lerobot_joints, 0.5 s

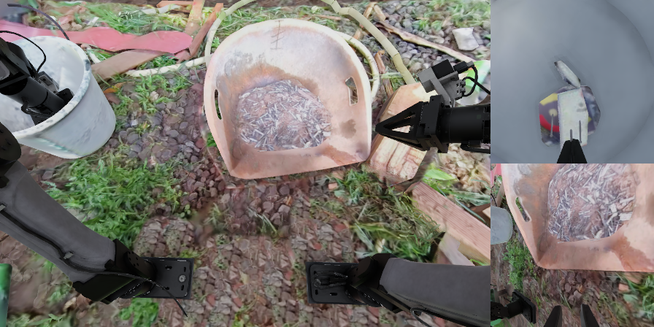R joints -31 90 71 -75 -46 -25, 284 -255 208, 33 65 -69, 0 -73 -69, 17. L joints 34 125 95 -51 2 -2, 374 477 57, 13 6 -99, 57 -82 2, 1. Camera 55 4 598, 36 2 -93, 3 -100 -1
{"right_j1.pos": -31.2, "right_j2.pos": 89.6, "right_j3.pos": 71.0, "right_j4.pos": -75.5, "right_j5.pos": -45.7, "right_j6.pos": -25.1, "right_grip.pos": 19, "left_j1.pos": 33.7, "left_j2.pos": 125.0, "left_j3.pos": 94.7, "left_j4.pos": -51.0, "left_j5.pos": 2.0, "left_j6.pos": -1.6, "left_grip.pos": 1}

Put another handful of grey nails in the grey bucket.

{"right_j1.pos": -31.2, "right_j2.pos": 89.6, "right_j3.pos": 71.0, "right_j4.pos": -75.5, "right_j5.pos": -45.7, "right_j6.pos": -25.1, "right_grip.pos": 19, "left_j1.pos": 33.9, "left_j2.pos": 123.7, "left_j3.pos": 93.6, "left_j4.pos": -49.8, "left_j5.pos": 4.8, "left_j6.pos": -0.2, "left_grip.pos": 0}
